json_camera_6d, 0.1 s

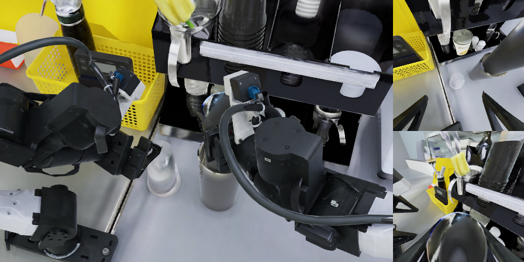R 39 -30 644, -41 -60 68, 91 -35 24, 65. L -105 12 689, 48 -4 88, 80 44 -42, 91. Camera 770, 0 -59 -81
{"right": {"position": [0.039, -0.030, 0.644], "rotation": [-0.090, -0.717, -0.691, 0.906, -0.347, 0.243], "gripper": 0.065}, "left": {"position": [-0.105, 0.012, 0.689], "rotation": [0.366, -0.899, -0.243, 0.797, 0.437, -0.418], "gripper": 0.091}}

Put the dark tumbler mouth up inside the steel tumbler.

{"right": {"position": [0.041, -0.008, 0.674], "rotation": [-0.102, -0.726, -0.680, 0.906, -0.350, 0.237], "gripper": 0.048}, "left": {"position": [-0.105, 0.012, 0.689], "rotation": [0.366, -0.899, -0.243, 0.797, 0.437, -0.418], "gripper": 0.091}}
